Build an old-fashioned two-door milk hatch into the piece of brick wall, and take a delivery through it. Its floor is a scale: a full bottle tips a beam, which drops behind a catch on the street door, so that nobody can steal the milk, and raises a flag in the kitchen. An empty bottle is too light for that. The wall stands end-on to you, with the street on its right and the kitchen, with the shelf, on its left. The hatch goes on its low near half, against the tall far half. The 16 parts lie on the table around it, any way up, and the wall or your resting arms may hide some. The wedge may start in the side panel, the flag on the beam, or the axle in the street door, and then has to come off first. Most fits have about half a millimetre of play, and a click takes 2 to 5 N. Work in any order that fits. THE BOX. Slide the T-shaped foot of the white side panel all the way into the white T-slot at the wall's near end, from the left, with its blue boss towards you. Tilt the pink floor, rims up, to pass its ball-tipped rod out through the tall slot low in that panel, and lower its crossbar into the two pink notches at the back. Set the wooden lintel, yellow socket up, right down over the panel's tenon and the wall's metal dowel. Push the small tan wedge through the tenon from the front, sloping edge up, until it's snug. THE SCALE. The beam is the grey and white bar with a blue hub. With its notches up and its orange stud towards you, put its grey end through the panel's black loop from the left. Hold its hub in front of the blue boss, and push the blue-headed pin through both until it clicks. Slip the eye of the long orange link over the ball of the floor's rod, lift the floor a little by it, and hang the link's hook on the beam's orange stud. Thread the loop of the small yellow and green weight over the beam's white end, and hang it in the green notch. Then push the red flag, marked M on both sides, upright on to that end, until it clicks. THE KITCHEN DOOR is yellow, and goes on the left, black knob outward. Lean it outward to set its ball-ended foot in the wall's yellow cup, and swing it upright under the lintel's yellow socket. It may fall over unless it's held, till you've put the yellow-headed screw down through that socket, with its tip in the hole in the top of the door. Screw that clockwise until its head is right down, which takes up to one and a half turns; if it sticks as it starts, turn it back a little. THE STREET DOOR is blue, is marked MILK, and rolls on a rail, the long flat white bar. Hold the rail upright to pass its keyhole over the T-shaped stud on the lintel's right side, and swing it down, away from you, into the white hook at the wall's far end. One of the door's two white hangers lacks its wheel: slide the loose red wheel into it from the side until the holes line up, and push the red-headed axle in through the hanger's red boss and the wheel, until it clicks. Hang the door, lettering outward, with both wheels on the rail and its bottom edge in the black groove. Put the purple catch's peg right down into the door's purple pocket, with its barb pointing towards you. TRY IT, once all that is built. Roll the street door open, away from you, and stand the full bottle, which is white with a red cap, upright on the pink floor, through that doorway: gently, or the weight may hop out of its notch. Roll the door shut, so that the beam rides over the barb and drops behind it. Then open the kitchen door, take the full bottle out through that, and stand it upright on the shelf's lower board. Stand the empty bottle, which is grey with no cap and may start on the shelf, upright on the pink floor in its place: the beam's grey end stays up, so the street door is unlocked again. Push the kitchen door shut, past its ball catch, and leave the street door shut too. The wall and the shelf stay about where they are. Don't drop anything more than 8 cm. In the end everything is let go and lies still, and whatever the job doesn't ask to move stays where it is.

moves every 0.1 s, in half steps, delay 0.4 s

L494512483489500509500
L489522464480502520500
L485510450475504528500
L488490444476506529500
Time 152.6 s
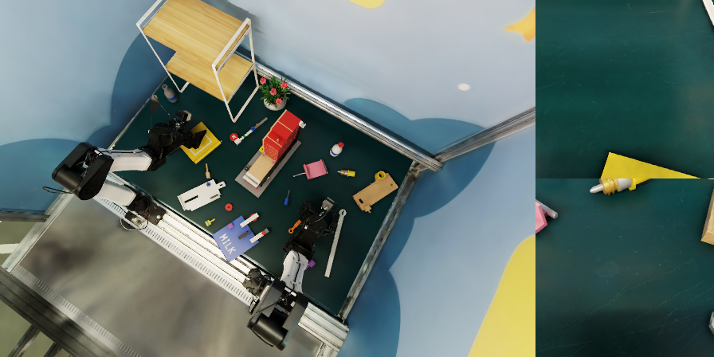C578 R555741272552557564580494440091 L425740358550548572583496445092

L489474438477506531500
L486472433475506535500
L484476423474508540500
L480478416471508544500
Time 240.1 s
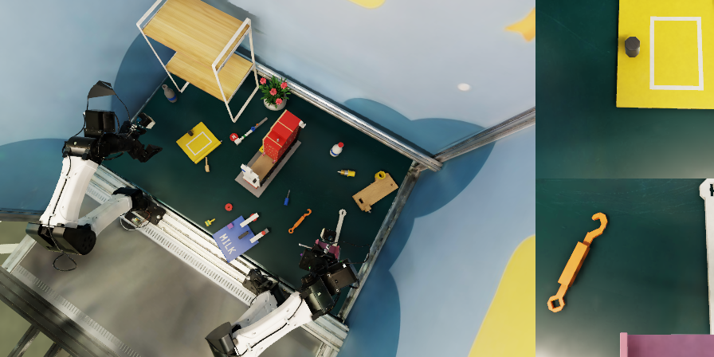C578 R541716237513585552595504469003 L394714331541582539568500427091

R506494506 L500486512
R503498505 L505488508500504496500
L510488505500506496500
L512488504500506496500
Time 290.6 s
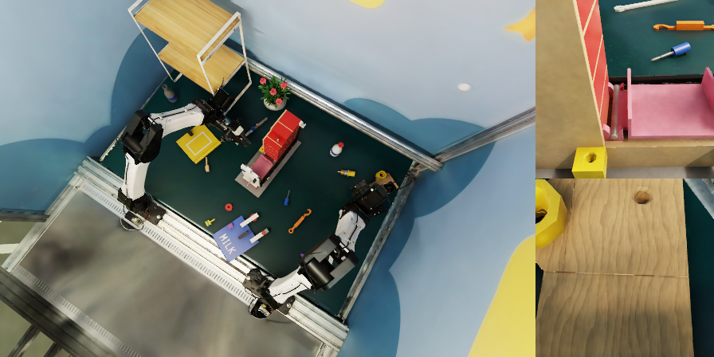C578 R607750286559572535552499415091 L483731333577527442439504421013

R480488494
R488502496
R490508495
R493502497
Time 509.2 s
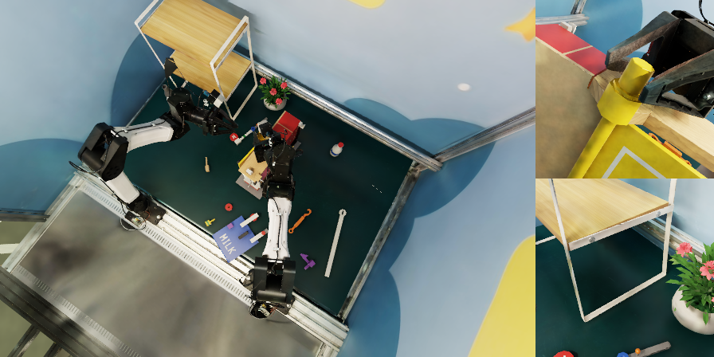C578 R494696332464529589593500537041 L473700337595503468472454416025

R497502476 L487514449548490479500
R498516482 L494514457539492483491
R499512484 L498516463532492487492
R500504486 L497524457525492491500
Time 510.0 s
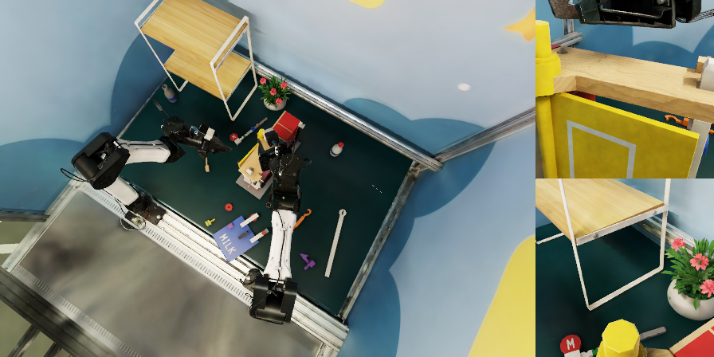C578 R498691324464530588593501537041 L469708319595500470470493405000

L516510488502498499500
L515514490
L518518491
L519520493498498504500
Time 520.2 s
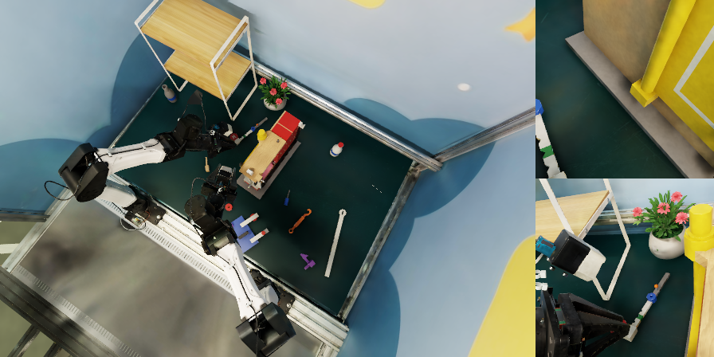C578 R465692298521527594593524472041 L468725332584553513524485404017

R466504453505534508500 L498538530489468542507
R465502456504530507500 L498538534488464545507
R468500457503528505500 L497538533488462548500
R483496461504524502500 L499536532488466545505
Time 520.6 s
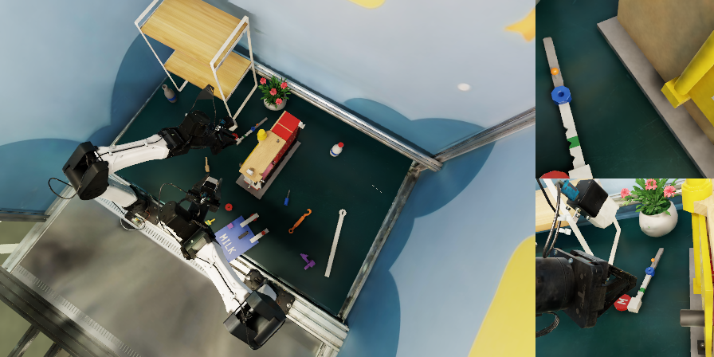C578 R455696292532529590587529460038 L469726337574564521537487408018

R489492467506522501500 L500534526488470541500
R500490474503516498500 L496530517492478531500
R502488480505512497500 L496524509493482526500
R501484483504508495500 L499520506494486520500
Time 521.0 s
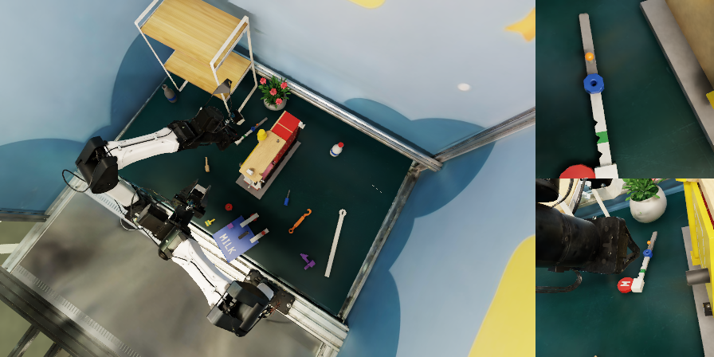C578 R446699288540531586580534451038 L471728343558576528552492415027

R496482486506506494500 L507514507496490517500
R492482488506504494500 L510512505497492514500
R491482489506504494500 L504512500498494511500
R489482490506504494500 L502512496498496511500
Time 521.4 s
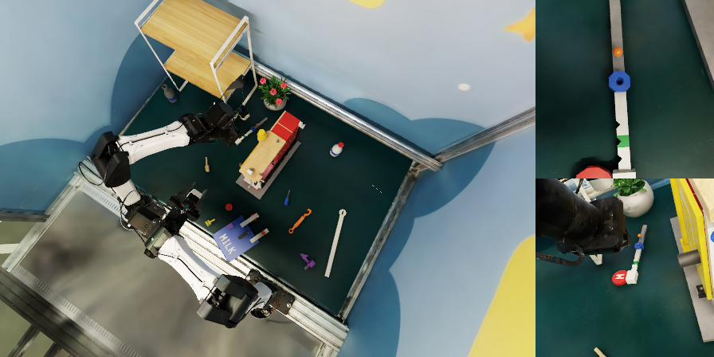C578 R444700285544533583576536446038 L472730346546583531561495421029

R487482491506504494500 L500512493498498508500
R492482491505502492500 L503512493498498508500
R499482491505502492500 L504510495499498506500
R504480491504500491500 L504510495499498506500
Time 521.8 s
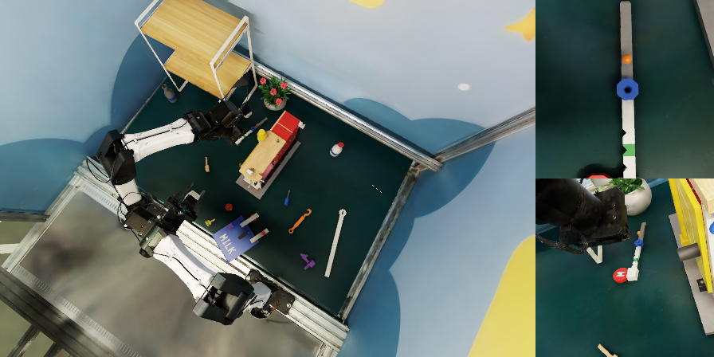C578 R442700285546533583574538444038 L473730348541585532564497423029

R503478493505500492500 L504508495
R501478494505500492500 L501506497
R501478494505500492500
R501482494505500492500
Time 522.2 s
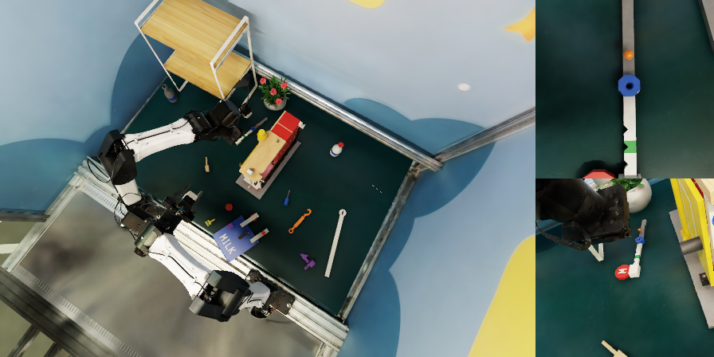C578 R440700284546533582573539443038 L473731348540586532565498424029

R502488496503500493500
R503496498
hold
hold
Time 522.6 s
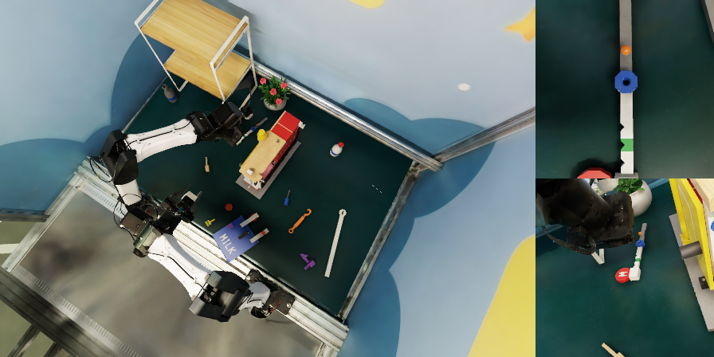C578 R440699284547532582573539444038 L473732347538587531565499424029

hold
hold
L515520516502500499500
L529542531502498496500
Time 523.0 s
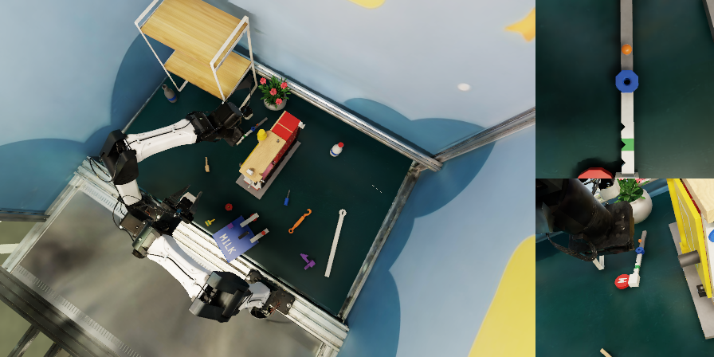C578 R441697284548530583574537444038 L473732347538587532565499424029

L528540529
L523546528
L521534525502498496500
L524530527504498495500
L518524524
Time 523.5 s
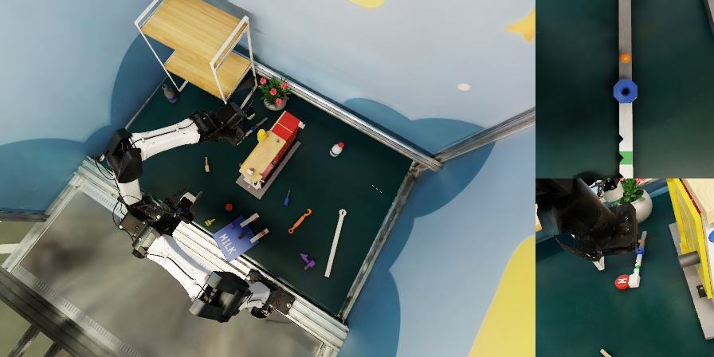C578 R441697284548530583574537444038 L475736349538587531565499424029

L514522522
L510516520502498496500
L511514521
L507514519502498499500
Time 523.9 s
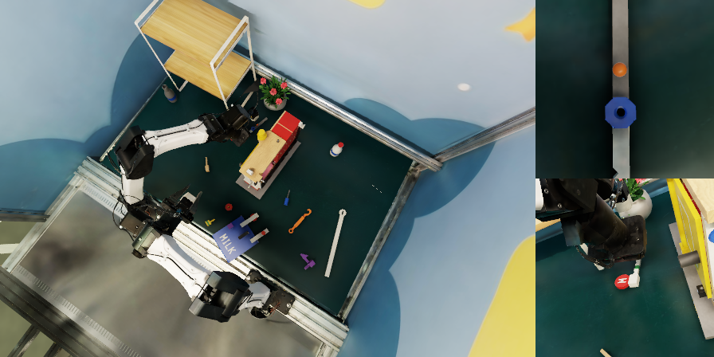C578 R441697284548530583574537444038 L478743350537588531565499424029

L505514518
L505514518
L502514518
L503514519
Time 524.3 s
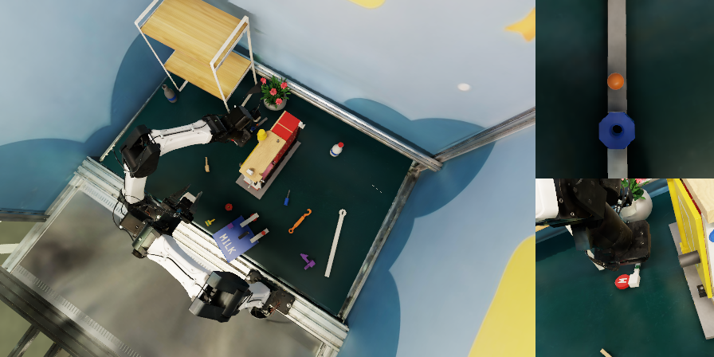C578 R441697284548530583574537444038 L480747352537588531565499424029

L502508518
L501502516
L500500514
L499502513
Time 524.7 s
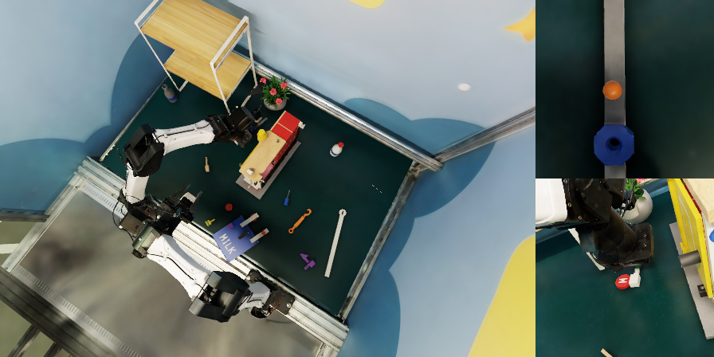C578 R440697284547530583574537444038 L480749352536588530565499424029

L497502514
L499502513
L498502511
L497502507
hold
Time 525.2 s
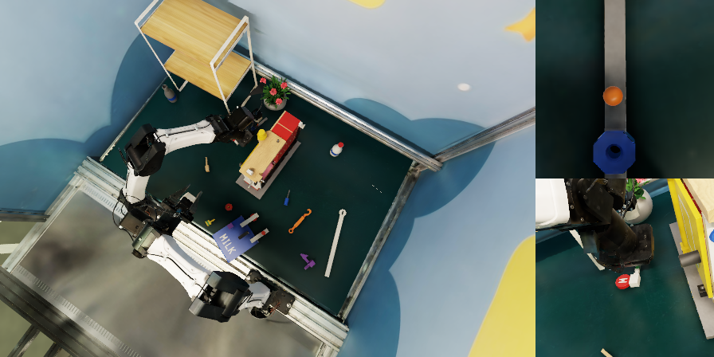C578 R440697284547530583574537444038 L481750353536588531566499424029

hold
hold
hold
L499502498498500501487
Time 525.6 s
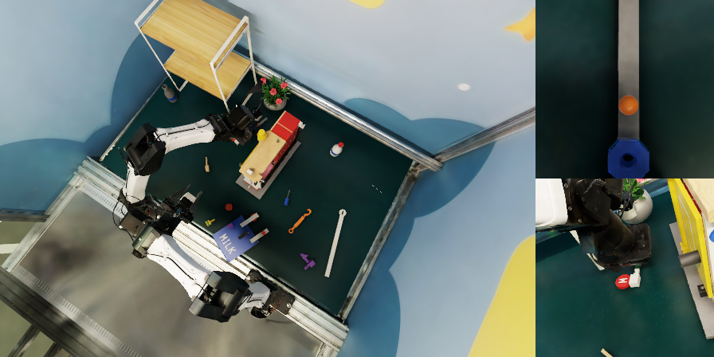C578 R440697284547530583574537444038 L481750354537587532566499425029

L499504498498500501487
L499502498498500501476
L499502498498500501483
L499502498498500501491
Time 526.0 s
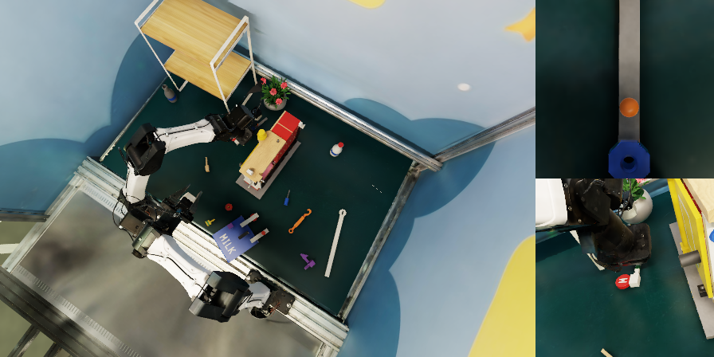C578 R440697284547530583574537444038 L481750355537587532566499425026

L499502498498500501491
L499500498498500501491
hold
hold
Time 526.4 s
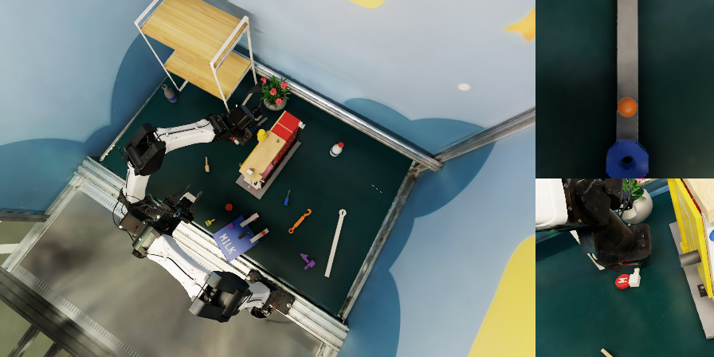C578 R440697284547530583574537444038 L481750355537587532566499425009

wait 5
R501500497503500501500 L490478485494494502491
R502500496504498502500 L481452470488490503491
R502500496 L481452470488490503491
R504500495 L466446450481482500491
R504494495 L459438436478476495491
